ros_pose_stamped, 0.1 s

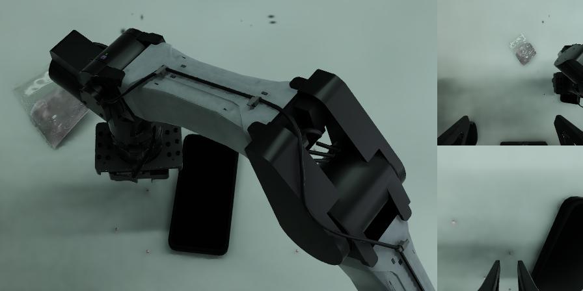R 295 92 36, 1 2 -100, 1 -100 -2, 21. L 267 273 306, 45 1 -89, -1 -100 -2, 95. Camera -83 17 823, 47 -3 -88, -6 -100 0
right_pose: {position: {x: 0.2947, y: 0.0924, z: 0.0357}, orientation: {x: -1.000, y: -0.003, z: -0.006, w: 0.012}}
right_gripper: {position: 0.0211}
left_pose: {position: {x: 0.2669, y: 0.2734, z: 0.3065}, orientation: {x: -0.973, y: 0.007, z: -0.230, w: 0.007}}
left_gripper: {position: 0.0946}

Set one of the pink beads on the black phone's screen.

right_pose: {position: {x: 0.2883, y: 0.0874, z: 0.0295}, orientation: {x: -1.000, y: -0.002, z: 0.008, w: -0.002}}
right_gripper: {position: 0.0204}
